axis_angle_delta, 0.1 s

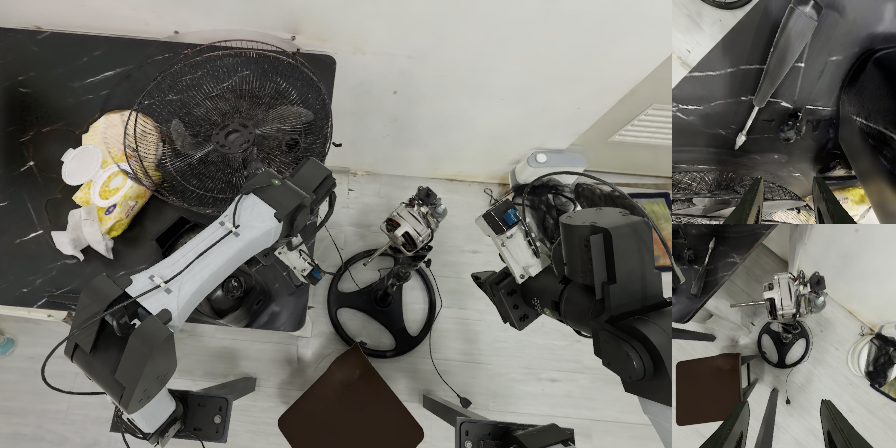R 263 -184 264, 39 32 -86, 64 -77 1, 50. L 321 169 86, 7 29 -95, -80 58 12, 36. Camera 134 23 820, 30 3 -95, 9 -100 0

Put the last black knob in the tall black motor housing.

left position: 0.1 1.5 -2.6; rotation: 0.47 0.56 -0.68 5.2; gripper: 3.7
